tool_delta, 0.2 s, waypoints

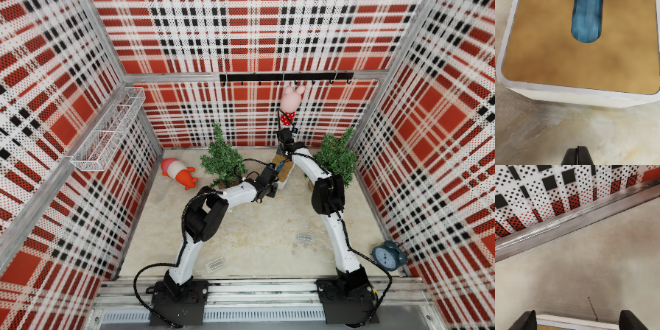R 217 766 752, 22 68 70, 93 7 -37, 56. L 104 815 552, 30 75 59, 91 -4 -41, 0. Camera 879, 0 76 65, 100 0 0

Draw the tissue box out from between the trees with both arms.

R495503533501496496499 L503502518500499500500
